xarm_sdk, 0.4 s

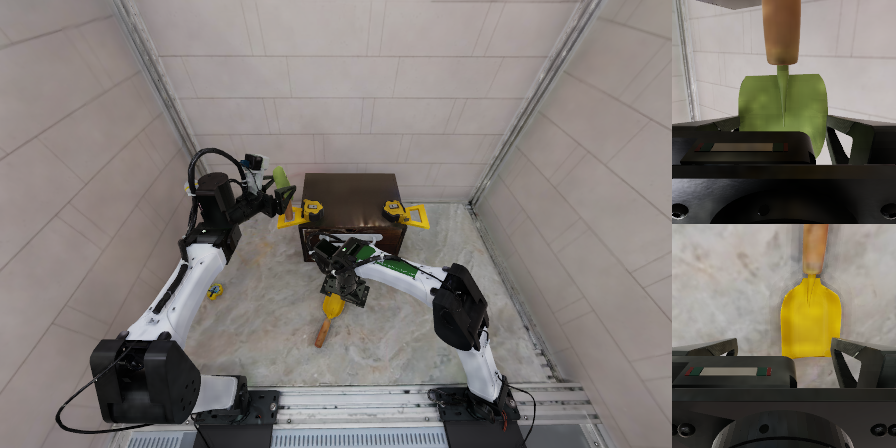R 263 29 82, 0 3 -100, 36 93 2, 85. L 452 195 377, 79 -60 -11, 60 80 -3, 72. Camera -51 60 811, 64 -1 -77, -1 -100 0
right.set_servo_cartesian([262.7, 28.8, 82.3, 178.6, -0.8, 159.2])
right.set_gripper_position(781)
left.set_servo_cartesian([452.0, 195.0, 377.0, -165.4, 83.3, 157.5])
left.set_gripper_position(661)

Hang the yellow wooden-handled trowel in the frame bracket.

right.set_servo_cartesian([262.5, 30.3, 66.9, 180.5, -0.5, 159.1])
right.set_gripper_position(793)
left.set_servo_cartesian([469.8, 198.4, 395.8, -219.4, 86.3, 103.6])
left.set_gripper_position(292)
